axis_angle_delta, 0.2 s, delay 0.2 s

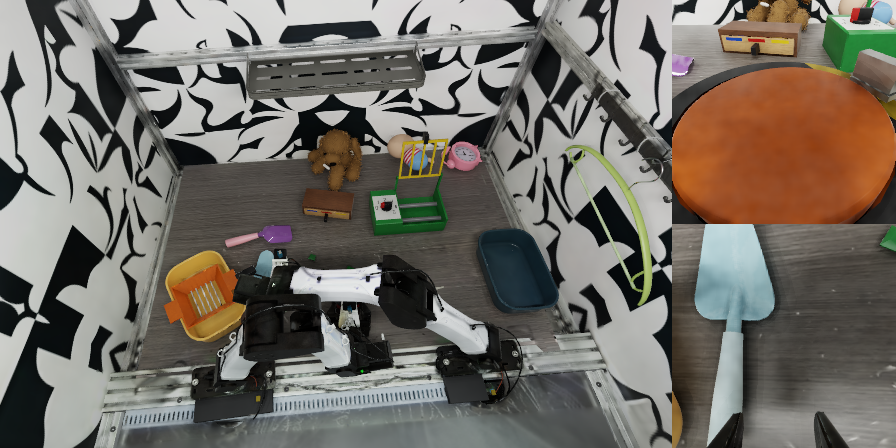R 195 188 63, 45 13 -88, 1 -99 -14, 41. L 168 8 37, 96 -5 -26, -6 -100 0, 62. Camera -181 50 940, 56 -3 -83, -8 -100 -2

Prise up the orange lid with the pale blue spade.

right position: -0.2 3.9 -1.9; rotation: 0.96 0.25 0.13 8.7; gripper: 4.0
left position: 0.2 0.2 0.0; rotation: 0.75 0.24 0.61 0.1; gripper: 2.1
